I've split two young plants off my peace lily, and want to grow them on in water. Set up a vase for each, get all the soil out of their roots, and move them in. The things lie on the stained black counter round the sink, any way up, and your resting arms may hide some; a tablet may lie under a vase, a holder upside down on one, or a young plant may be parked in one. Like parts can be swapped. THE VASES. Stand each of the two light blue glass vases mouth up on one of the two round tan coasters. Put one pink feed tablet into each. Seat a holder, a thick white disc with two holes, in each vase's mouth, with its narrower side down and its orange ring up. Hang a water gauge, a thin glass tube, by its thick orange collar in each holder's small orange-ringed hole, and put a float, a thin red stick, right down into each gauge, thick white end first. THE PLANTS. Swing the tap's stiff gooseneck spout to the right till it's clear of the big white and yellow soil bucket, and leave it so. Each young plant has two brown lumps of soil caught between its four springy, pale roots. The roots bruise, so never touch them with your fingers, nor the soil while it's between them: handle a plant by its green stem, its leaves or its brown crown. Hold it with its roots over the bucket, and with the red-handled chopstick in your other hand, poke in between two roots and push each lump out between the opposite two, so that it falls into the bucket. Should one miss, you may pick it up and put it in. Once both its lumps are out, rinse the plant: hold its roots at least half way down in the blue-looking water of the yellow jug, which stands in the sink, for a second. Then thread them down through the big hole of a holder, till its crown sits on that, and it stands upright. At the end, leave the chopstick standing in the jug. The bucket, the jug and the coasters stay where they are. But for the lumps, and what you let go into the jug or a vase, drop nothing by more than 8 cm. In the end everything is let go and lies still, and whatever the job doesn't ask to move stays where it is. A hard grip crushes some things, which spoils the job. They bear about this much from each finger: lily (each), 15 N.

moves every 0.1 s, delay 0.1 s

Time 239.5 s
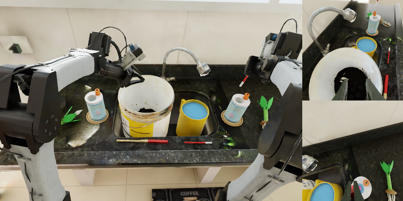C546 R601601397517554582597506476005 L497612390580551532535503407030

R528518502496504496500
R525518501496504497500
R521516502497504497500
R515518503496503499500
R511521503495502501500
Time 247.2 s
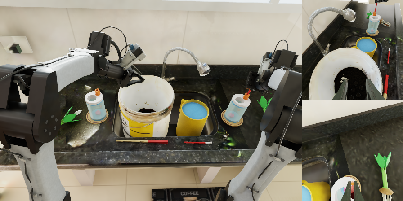C546 R613624401521566573596502471005 L497612390580551532535503407030

R499508501498500501500
R499508500498500501500
R499510500497500501500
R499509500497500501500
R499507500
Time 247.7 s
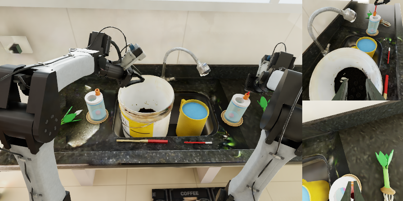C546 R613627401520567571596502470005 L497612390580551532535503407030

R500503500
hold
hold
R500501500499500501523
R500500500500500500523
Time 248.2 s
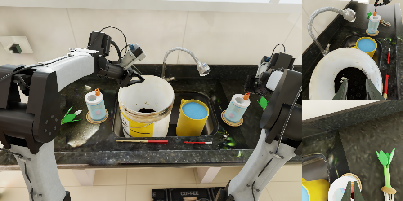C546 R613629401520569570595503470010 L497612390580551532535504407030

R501498501500500500513
R500497502
R501496502
R501495502
R501495502
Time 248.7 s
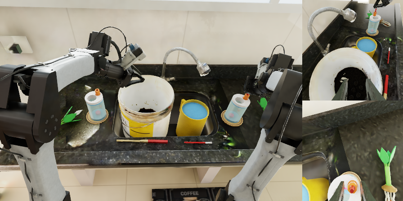C546 R613630400519570569595503470027 L497612390580551532535504407030

R501496502
R501496502
R501497501
hold
hold
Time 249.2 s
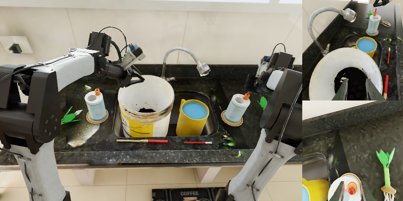C546 R613628401520569570595503470027 L497612390580551532535504407030

hold
R499490499502500499500 L511504494499502501500
R499479498505500498500 L522508487499504503500
R497468490505500497500 L529512482498506504500
R494457482505500497500 L535515478498508504500
R494460484505500497500 L533516477497507505500
R497472489505500498500 L531518476496506506500
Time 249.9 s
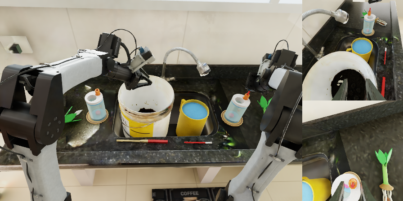C546 R612622399520567571595502470027 L506613386580553528530505405030

R499490493 L531518475496506506500
R499498493 L530517475495507506500
R499498493 L530517475494507506500
R499498493 L530515477495507506500
R499498493 L532515479497506506500
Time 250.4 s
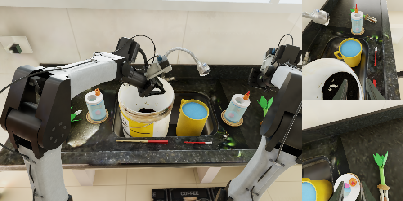C546 R612618398521565573595502470027 L518616377579558519520504402030

R499497495 L533518481497506506500
R499497498 L531526481495506507500
L530530483494505507500
L527538484494505507500
L525542485494504507500
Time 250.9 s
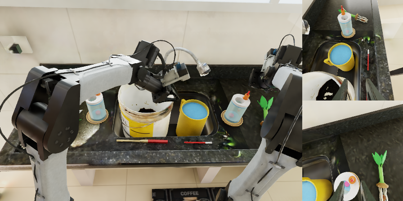C546 R612617397522565573595502470027 L531618369578562511510506401030

L523545486494504506500
L522547486494503506500
L520552485494503506500
L517556484493503507500
L514561482491503508500
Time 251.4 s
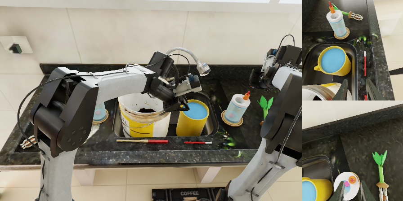C546 R612617397522565573595502470027 L540626365576564508504507400030

L513563482491503508500
L512563482492503507500
L511562481492503507500
L507561482492502507500
L504558484493501507500
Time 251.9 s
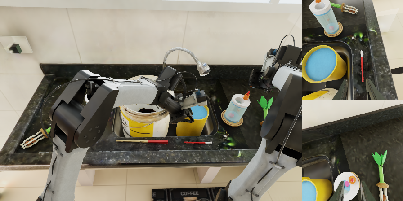C546 R612617397522565573595502470027 L547640362575566503499505400030

L501553485493500506500
L498545486493500506500
L497542487493500506500
L497540487493500505500
L497541487493500505500
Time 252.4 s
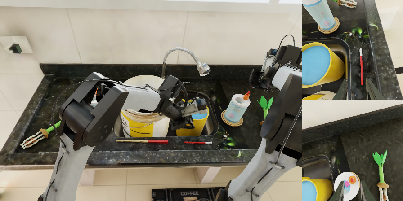C546 R612617397522565573595502470027 L548648362574567503499505400030

L496542486492500506500
L496541486493501506500
L497539486493501505500
L497539486494501505500
L496537485493501505500
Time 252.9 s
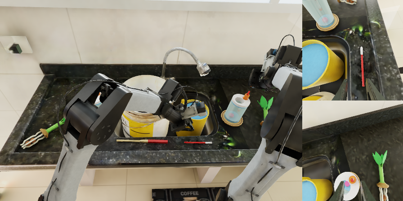C546 R612617397522565573595502470027 L549652362574567503499505400030

L495535484493501505500
L496532485493501505500
L496530485494501505500
L496530485494501505500
L496530485494501505500
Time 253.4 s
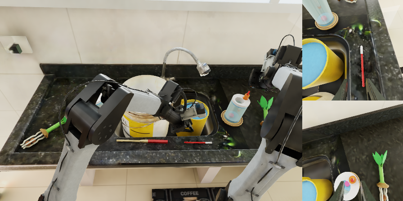C546 R612617397522565573595502470027 L549654362574568502499504400030

L496526488494500504500
L498515493496500503500
L499504498
hold
hold
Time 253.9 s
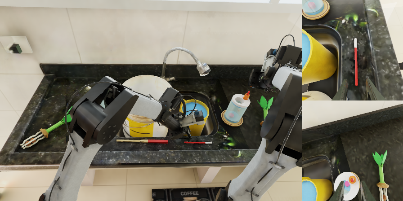C546 R612617397522565573595502470027 L547661358571571498498499400030

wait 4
L501498501
L501498501
L501497501
L501497502
L502508501
L503517501
L502521501
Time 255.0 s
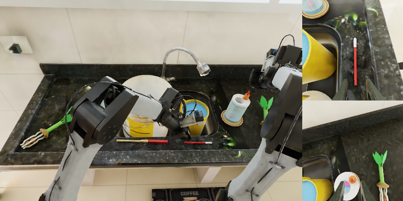C546 R612617397522565573595502470027 L548662358571571498498499400030

L500525498
L499523498
L499521497
L498519496
L497518496
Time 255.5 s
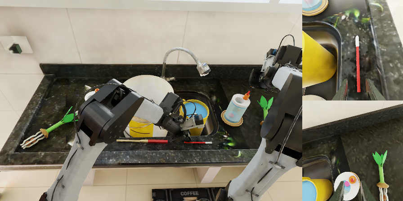C546 R612617397522565573595502470027 L549667359571570499498500400030

L497517496
L497518496
L497519496
L496519496
L496516495
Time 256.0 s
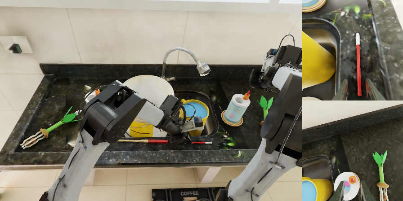C546 R612617397522565573595502470027 L549671359571570499498500400030

L496512496
L497510496
L497509496
L497509496499500501495
L497509496499500501495
L497509497499500501490
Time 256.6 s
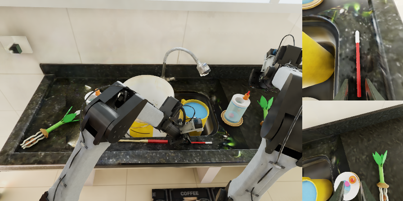C546 R612617397522565573595502470027 L549673359571570499498500400027

L498506498500500500490
L499502499500500500490
L498502499499500500492
L498502499499500501493
L498501499499500501495
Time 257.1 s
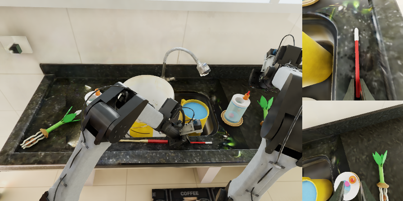C546 R612617397522565573595502470027 L549674358571570499498500400008

L498501499499500501495
L499501499
L499501499
hold
L499500500500500500505
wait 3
L499483500
L499465499
L498444502
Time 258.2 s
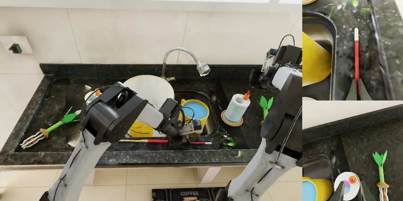C546 R612617397522565573595502470027 L548674357569572496498497400005

L500423509506499498500
L507427515510500494500
L500420519514501495500
L484422515513503501500
L471419514515504505500
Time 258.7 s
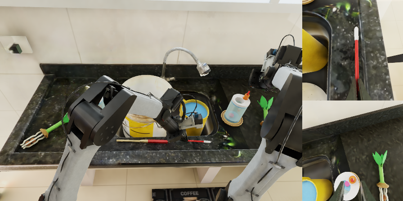C546 R612617397522565573595502470027 L542661352562578490499489401005

L485429523518503498500
L483429522520504499500
L473432515516505504500
L463426514517505507500
L479434522519504501500
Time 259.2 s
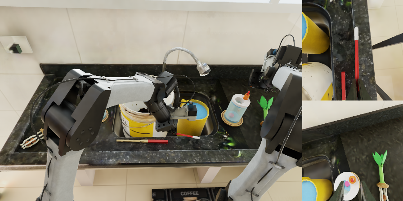C546 R612617397522565573595502470027 L527644350548587490496491401005

L477435522520505503500
L467438517517506508500
L457437520519507512500
L455433528523508513500
L457442531523509515500
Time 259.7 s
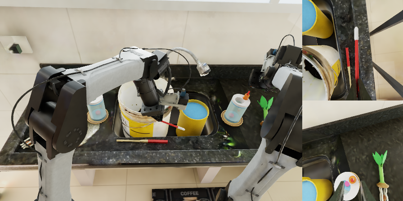C546 R612617397522565573595502470027 L512627352532595494490497401005

L459453533522509516500
L470467529518507512500
L470478530516506514500
L467484531514506517500
L473487528512505514500
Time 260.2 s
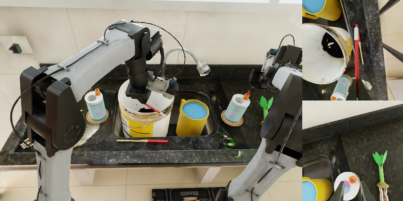C546 R612617397522565573595502470027 L498615359512599507480509402005

L470487531513505515500
L467487533513506516500
L472487530512505514500
L469489532512505515500
L467489534512505517500
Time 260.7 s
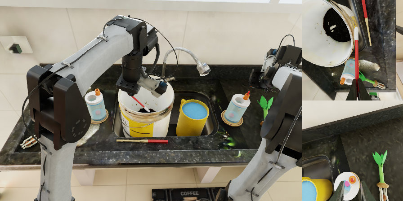C546 R612617397522565573595502470027 L487614367492599515472512405005

L470489530511504515500
L467488531512505517500
L464486533512505518500
L468486530511505516500
L465485531511504517500
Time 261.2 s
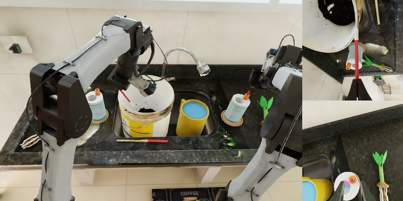C546 R612617397522565573595502470027 L475614375473594522464512408005

L463482533513505518500
L466482529512505516500
L462482525510504518500
L460480523509505519500
L462478521509504518500
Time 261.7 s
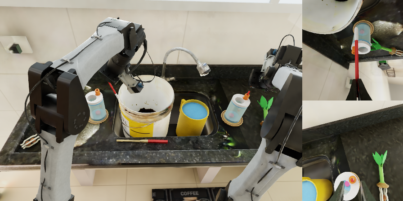C546 R612617397522565573595502470027 L463613385457584533456513411005

L463478518508504518500
L468478516508504516500
L471477514508503514500
L473475511508502512500
L478473508508502509500
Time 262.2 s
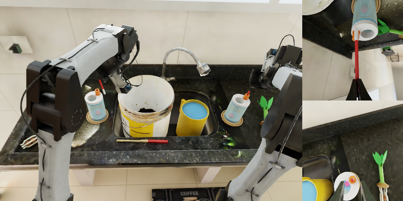C546 R612617397522565573595502470027 L452614392444574538450507414005

L484477505506501507500
L489479503506500504500
L492481504506500503500
L493485504506500502500
L493488505505499502500
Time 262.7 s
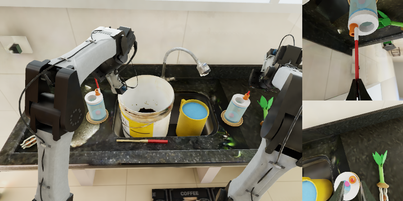C546 R612617397522565573595502470027 L449614393441571539447503415005

L493489505505499502500
L494487505505499502500
L494488505505499502500
L494488505505499501500
L494488505505499501500
L494488505505499501500
L494488505505499501500
L495488504505499501500
L497490502504499501500
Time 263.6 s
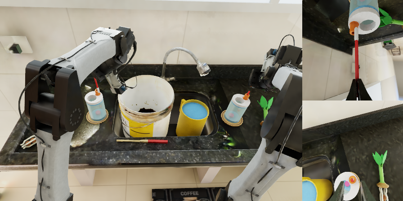C546 R612617397522565573595502470027 L448614394440569539448503415005

L498491501
L499492500
L500493500
L500493500
L500493500
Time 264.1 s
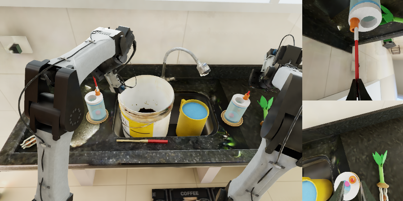C546 R612617397522565573595502470027 L447613395439568540448503415005

L500494500
L500496500
L500498501
L501499501
hold
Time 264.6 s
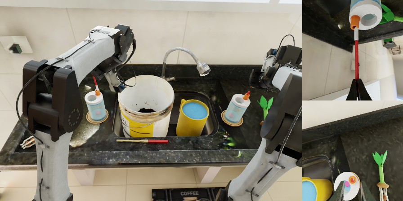C546 R612617397522565573595502470027 L447612395439568541448505415005

hold
hold
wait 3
L499502502
L498502505
L496503507
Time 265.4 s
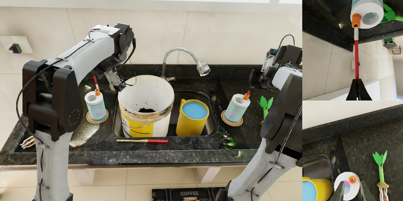C546 R612617397522565573595502470027 L447610395439567542448506415005

L497506506
L499510504496501501500
L501512503496501501500
L501514503496501501500
L501515502495501501500
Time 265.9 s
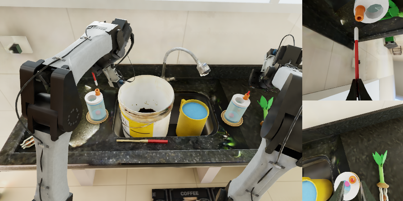C546 R612617397522565573595502470027 L446608397439567544449509415005

L501515502495501501500
L501514502496501500500
L500510501
L500506500
L501504499
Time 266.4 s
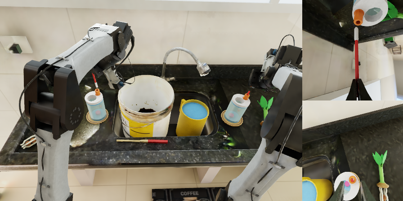C546 R612617397522565573595502470027 L446610397439567542448506415005

L501504499
L501504499
L501503499
L500503499
L500502500
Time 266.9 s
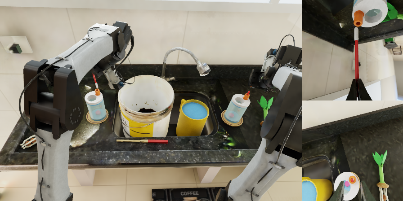C546 R612617397522565573595502470027 L446611397440568542448506415005

hold
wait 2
L500503500
L500505501499500501500
L500506500
L500506501498500501500
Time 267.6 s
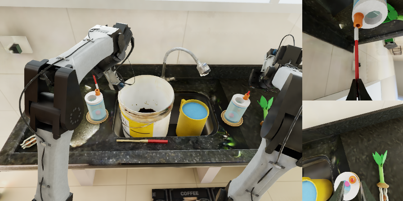C546 R612617397522565573595502470027 L447612397440568541448505415005

L500506501
L500506501498500501500
L500505501
L500506501498500501500
L500506501
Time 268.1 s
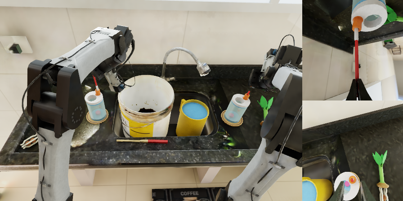C546 R612617397522565573595502470027 L447614397439569540448503415005

L500507501498500501500
L500504501
hold
hold
hold
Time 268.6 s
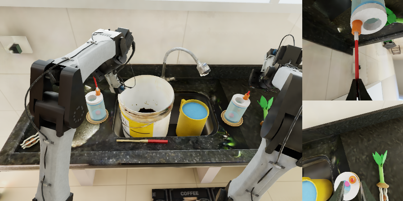C546 R612617397522565573595502470027 L447617398439569539447501415005

hold
L501500502
L501501503
L501503504
L501503504
L501504504500499500500
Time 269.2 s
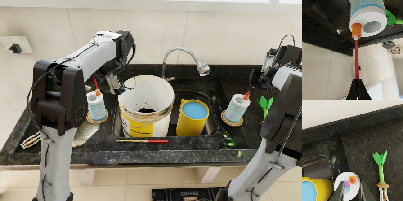C546 R612617397522565573595502470027 L447619398438569538447499415005

L501508504499499501500
L501511504498499501500
L501509504499499501500
L501501503
L501500502501499500500
